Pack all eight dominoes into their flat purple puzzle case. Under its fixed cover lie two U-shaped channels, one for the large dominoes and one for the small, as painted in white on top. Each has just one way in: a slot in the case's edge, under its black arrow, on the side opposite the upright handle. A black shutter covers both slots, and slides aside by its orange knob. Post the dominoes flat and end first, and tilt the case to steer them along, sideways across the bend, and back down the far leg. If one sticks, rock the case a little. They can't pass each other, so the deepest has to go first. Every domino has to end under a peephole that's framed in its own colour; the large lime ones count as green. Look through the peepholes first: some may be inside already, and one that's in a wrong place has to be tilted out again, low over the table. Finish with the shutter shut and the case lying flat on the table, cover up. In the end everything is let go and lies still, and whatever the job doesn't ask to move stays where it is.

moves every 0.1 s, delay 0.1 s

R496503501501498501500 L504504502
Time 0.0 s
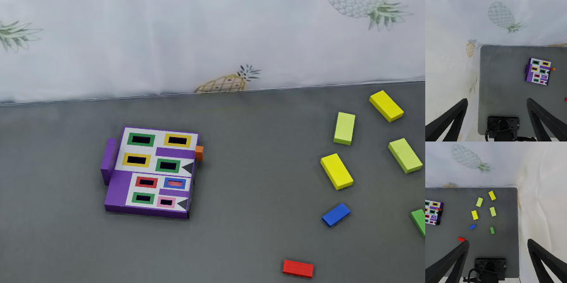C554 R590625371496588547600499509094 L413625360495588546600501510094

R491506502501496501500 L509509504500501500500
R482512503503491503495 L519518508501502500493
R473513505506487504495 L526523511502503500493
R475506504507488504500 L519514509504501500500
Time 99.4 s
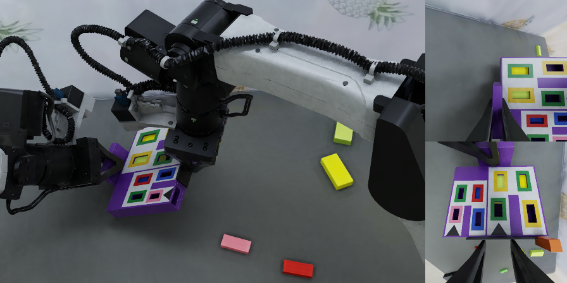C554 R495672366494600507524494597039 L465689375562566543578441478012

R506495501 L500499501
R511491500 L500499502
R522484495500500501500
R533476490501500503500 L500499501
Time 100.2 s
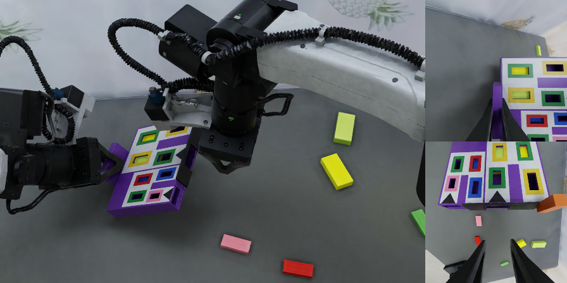C554 R510670360492600505524497597039 L465689375562566543578441478012

R518498480507498522500
R511498484509497526500
R508499485509497526500
R507498485509497526500
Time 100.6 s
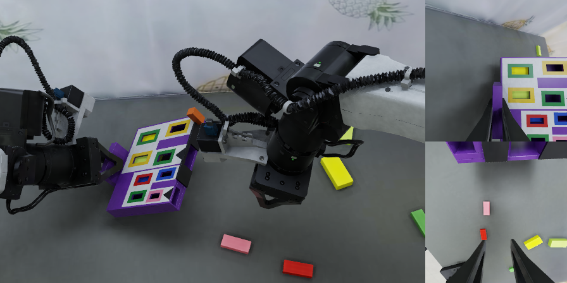C554 R523674350477597505524501597039 L465689375562566543578441478012

R506498486509497527500
R506498486509497526500
R507499485509496526500
R506500484509496526500
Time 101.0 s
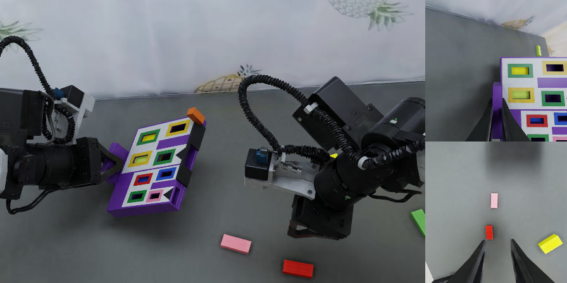C554 R531679342458590508524502597039 L465689375562566543578441478012

R505499486508496523500
R501502490508496520500
R497504495507495518500
R497507496507496515500
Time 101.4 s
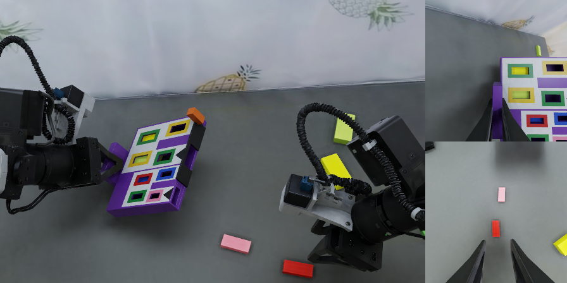C554 R536685336444582510523504597039 L465689375562566543578442478012

R495501499506496512500
R491498504507497510500
R489497507507497509500
R490500507506498507500
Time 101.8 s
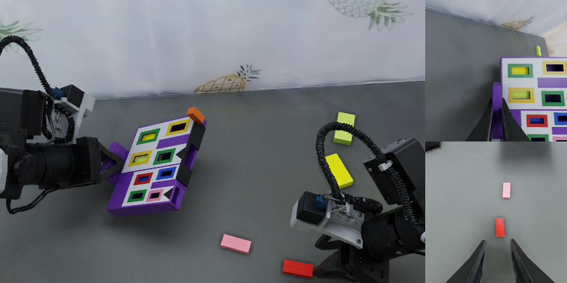C554 R537689334439579509521504598039 L465689375562566543578442478012

R491501507505498506500
R492500507505499505500
R492498507505499505500
R493498507504499505500
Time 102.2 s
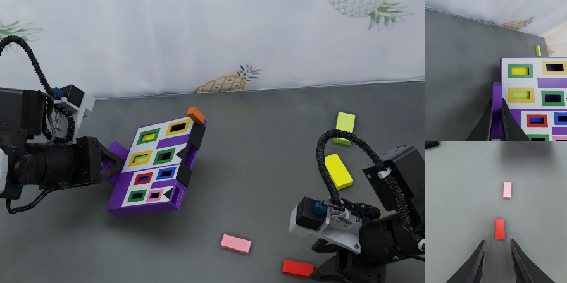C554 R537692334438578510520503598039 L465689375562566543578442478012

R493499507504499505500
R493500506504499504500
R494498505504499504500
R493495506504499504500
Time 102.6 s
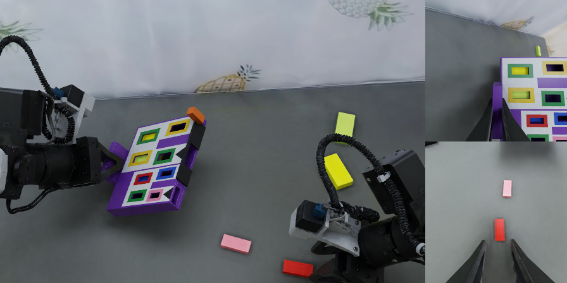C554 R537693334437577510520503598039 L465689375562566543578441478012

R493494506504499504500
R494494505503499504500
R494494504503499503500
R494495504503499503500
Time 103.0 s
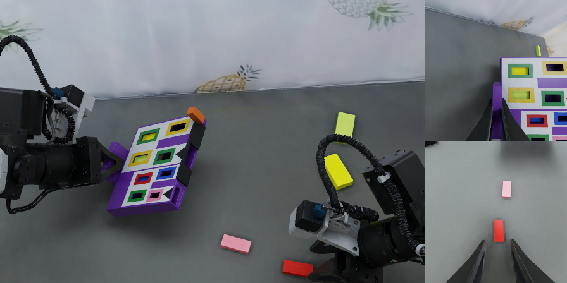C554 R537693335437577511520503598039 L465689375562566543578441478012

R494495504503499503500
R495495504503499503500
R495495504503499503500
R495495504503499503500
R495495503502499503500
R495495503502499503500
R495495504502499503500
R495495504503499503500
R495494504503499503500
R494494504503499503500
R494494504503499503500
R494494504503499504500
R495494504503500504500
R494494504503499503500
R494494504503499503500
R494493504503499504500
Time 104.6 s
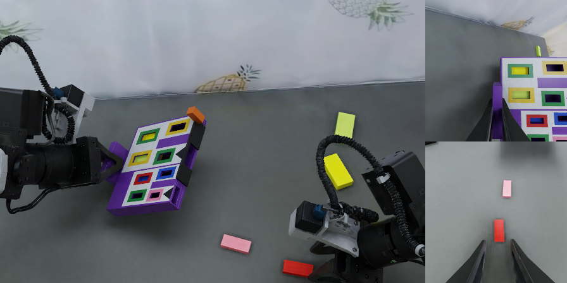C554 R537694335437577511520503598039 L465689375562566543578442478012

R494493505503500504500
R494493504503499503500
R494493504503499503500
R493497505503499503500
R493502505503500503500
R492508506503500504500
R492511506503500504500
R491508507503500504500
R490503509505500505500
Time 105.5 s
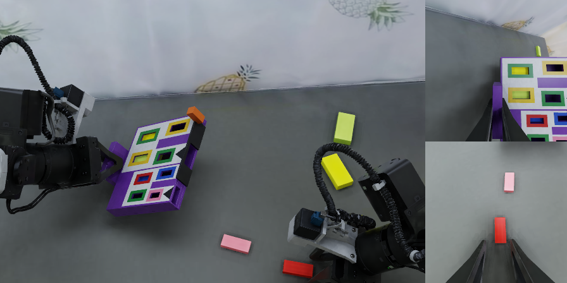C554 R537700334438578509520505598039 L465689375562566543578442478012

R490500510505500505495
R491501507504500504495
R494500505503500503462
R496500502502500502465
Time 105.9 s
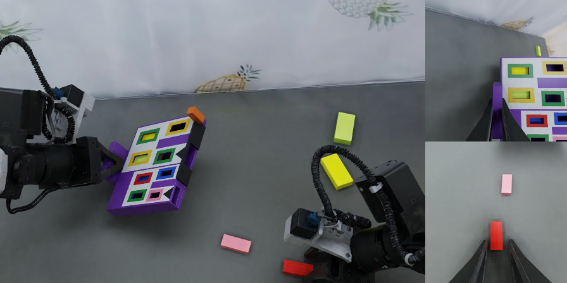C554 R535700336436576512519501598018 L465689375562566543578442478012

R498501499500500501483
R498501499500500501483
R498501499500500501483
R498501499
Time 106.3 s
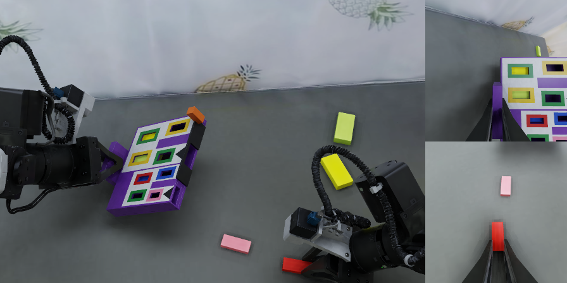C554 R535700336435575512519501598018 L465689375562566543578442478012

R498501499
R498501499
R498501499
R498494499
R498488499
R498473500
R496459501500501500490
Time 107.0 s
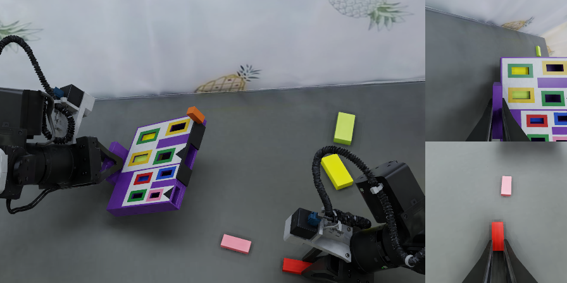C554 R536699335436576511519502598018 L465689375562566543578442478012

R488441507502504498490
R483434508502506495490
R477440510502513490490
R474449515502519485490
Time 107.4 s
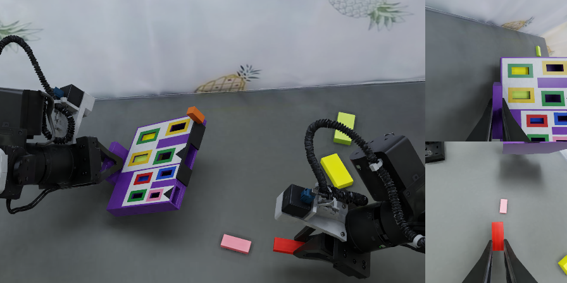C554 R526677337436575516518495598018 L465689375562566543578442478012

R473463519503523483490
R476472525505527483490
R485480524506525486490
R484478525507524488490
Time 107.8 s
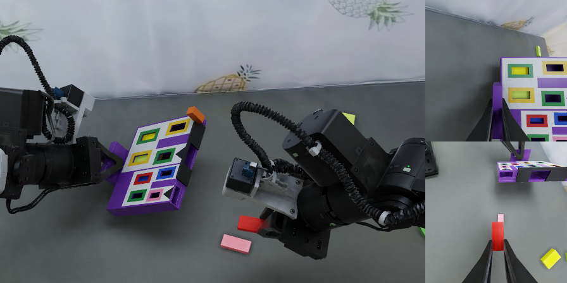C554 R516671340450584523529490595017 L465689375562566543578442478012

R480475525508523489490
R482476521508519491490
R482480518508516494490
R486485515506513495490
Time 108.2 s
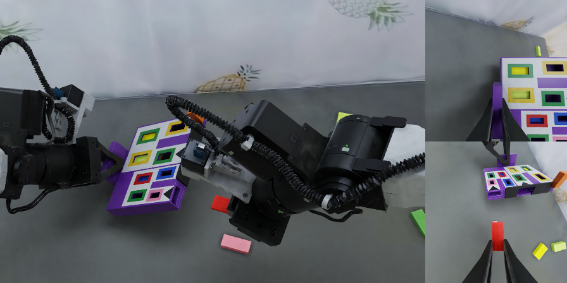C554 R508667344463587533540483590017 L465689375562566543578442478012

R484487514506511496490
R488488512505509498490
R490488510505507499490
R490488508505506500490
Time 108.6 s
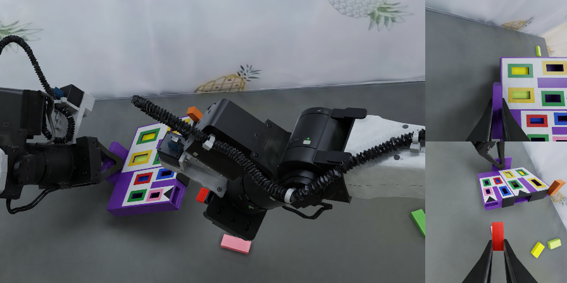C554 R503667346468588536544480587017 L465689375562566543578442478012

R488489508505505500490
R488489507505505500490
R489489507504505501490
R489488508504504501490
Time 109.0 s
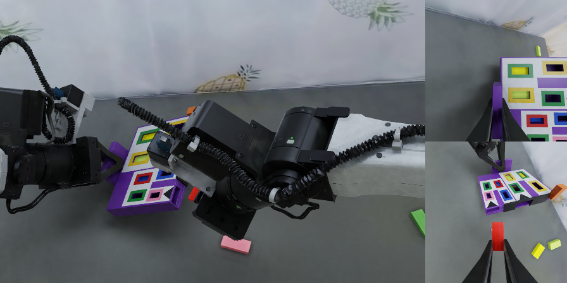C554 R500668346469588537545479587017 L465689375562566543578442478012

R489488507504504501490
R490489507505504501490
R493489506505504501490
R496489506505504501490
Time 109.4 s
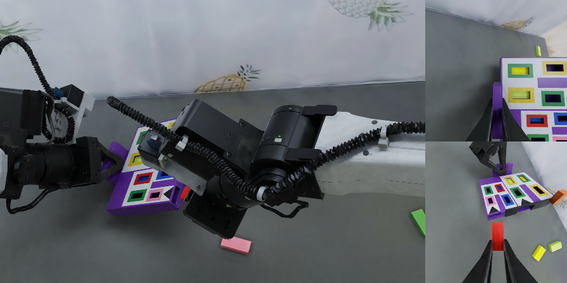C554 R498668346469588537545479587017 L465689375562566543578442478012

R496488507505504501490
R496488507504504501490
R496488507504504501490
R496488506504504501490
R497488506504504501490
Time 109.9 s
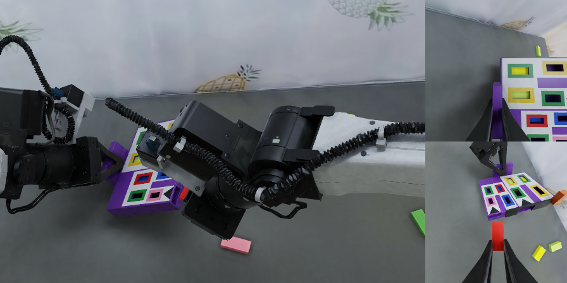C554 R498668347469588537545479587017 L465689375562566543578442478012

R497488506504504501490
R497488506504504501490
R497488506504504501490
R497488506504504501490
R498490505504503501490
R500495504503502500490
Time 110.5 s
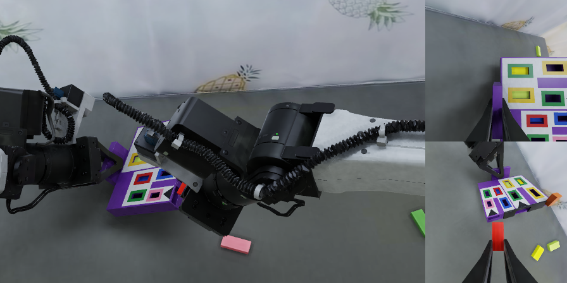C554 R497665348469586540547478585017 L465689375562566543578442478012

R501499502
hold
hold
hold
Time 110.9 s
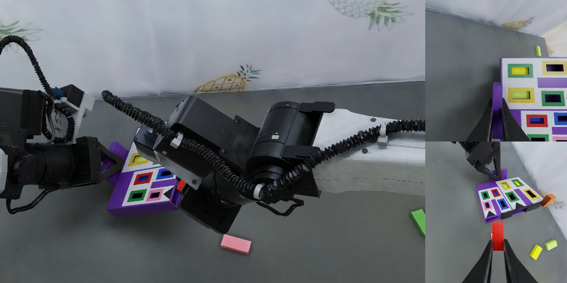C554 R497665348470586541548477585017 L465689375562566543578442478012

hold
R497503501
R493505501499500499490
R493510501499500498490
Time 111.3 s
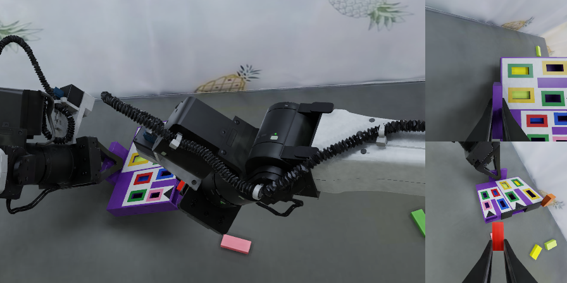C554 R496666348471587541548476585017 L465689375562566543578442478012

R495512501499499497490
R498514500498499496490
R499514500498500496490
R498513498498500497490
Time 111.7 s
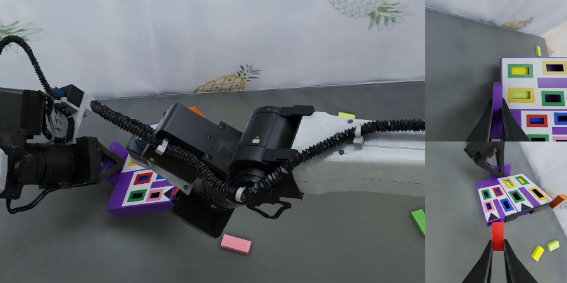C554 R495670348474588539546476585017 L464689375561566543578442478012

R498512496498500497490
R496509491497501497490
R495509487496502496490
R497508488493503492490
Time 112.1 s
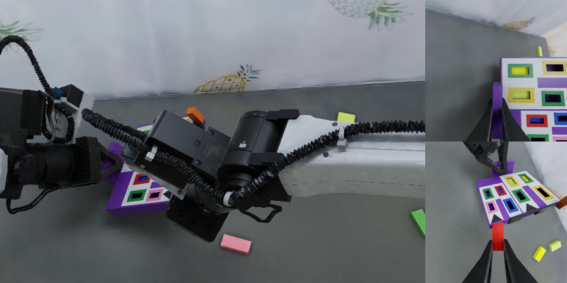C554 R494671348478589540548474584017 L464689375561567544579443478012

R497507488490503489490
R496506489486502484490
R495506488484502482490
R496506491482495487490
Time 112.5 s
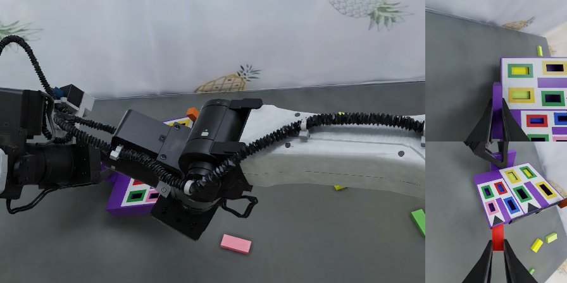C554 R492671348496594534547472584017 L464689375561567544579443478012

R497504495482488494490 L502499499
R498504497481484499490 L502498500
R497504497482483501490
R496506497485485501490
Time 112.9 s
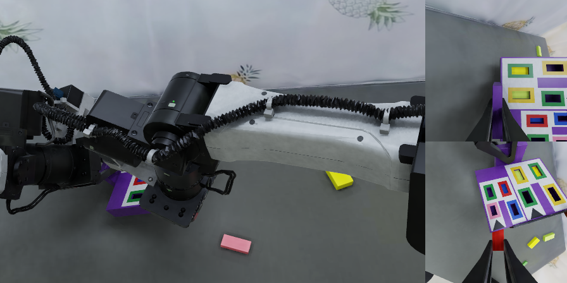C554 R491671349497597524539480590017 L464689375561566543578442479012

R497506498487486501490
R496505500488487502490
R497504500489489502490
R498503500491491502490
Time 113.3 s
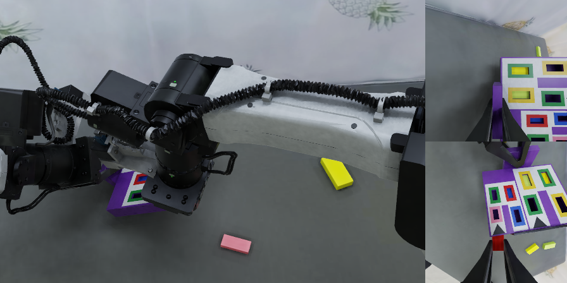C554 R490671350494599516531487594017 L465689375562566543578441479012

R499503500492492502490
R499502500493493502490
R499502499494495501490
R500502499495496501490
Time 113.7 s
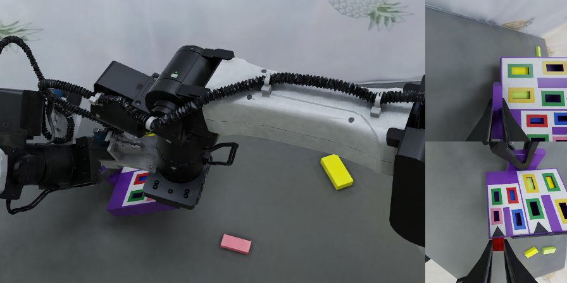C554 R490671351493599512526490596017 L465689375562566543578441479012

R500502499495497501490
R500502499495497502490
R500502499495498502490
R500502498495498502490
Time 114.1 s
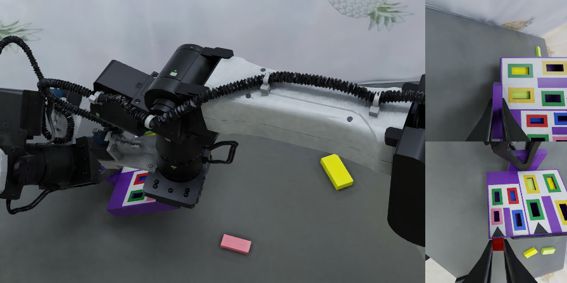C554 R490671351493599512526490596017 L465689375562566543578441479012

R500502498496498501490
R500502499496498501490
R500502499496498501490
R500502499496498501490
R500502499496498501490
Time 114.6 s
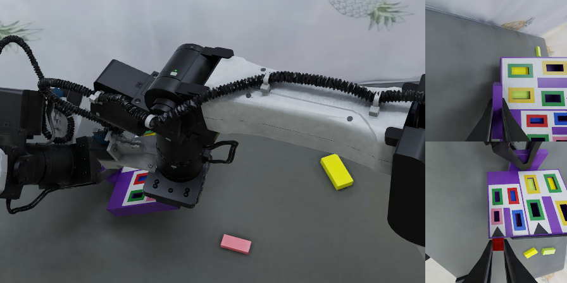C554 R490671351493599512526490596017 L465689375562566543578441478012

R500502499496498501490
R500502499496498501490
R500501499497499501490
R500501498
